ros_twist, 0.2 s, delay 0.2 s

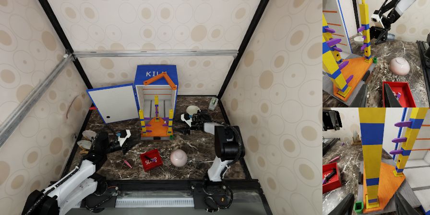R 338 -139 144, 14 97 -20, 99 -14 3, 59. L 210 103 196, 38 -91 -19, -92 -39 0, 26. Camera -145 -36 907, 64 0 -77, -1 -100 0

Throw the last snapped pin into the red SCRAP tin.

right_twist: {linear: {x: 0.000, y: 0.000, z: 0.000}, angular: {x: 0.00, y: 0.00, z: 0.00}}
right_gripper: {position: 0.060}
left_twist: {linear: {x: 0.000, y: 0.000, z: 0.000}, angular: {x: 0.00, y: 0.00, z: 0.00}}
left_gripper: {position: 0.026}
